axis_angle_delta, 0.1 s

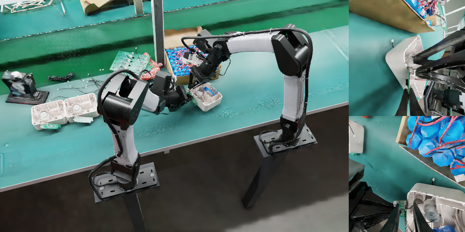R 304 -22 76, 0 52 -85, 35 -80 -49, 20. L 260 1 58, 25 -81 -53, -15 -57 81, 2. Camera -443 269 1004, 55 -16 -82, -27 -96 0

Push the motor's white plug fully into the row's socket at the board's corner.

right position: 0.0 0.0 0.0; gripper: 1.5
left position: 0.0 0.0 0.0; rotation: -0.23 0.46 0.86 0.1; gripper: 0.0
